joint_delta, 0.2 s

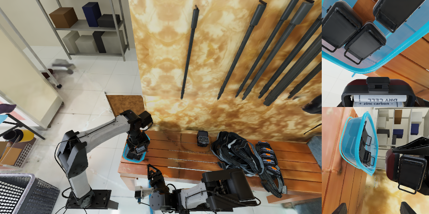R joints 95 91 19 42 61 -64, 122 -5 97, 84 49 -24, 21 12 97, 62. L joints -43 108 90 -76 13 -73, 221 53 118, -20 -11 -97, 50 -87 -1, 61. Camera -77 -63 846, 64 1 -77, 1 -100 0

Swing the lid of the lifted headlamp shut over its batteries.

R500500500500500500501 L500501506495503500490
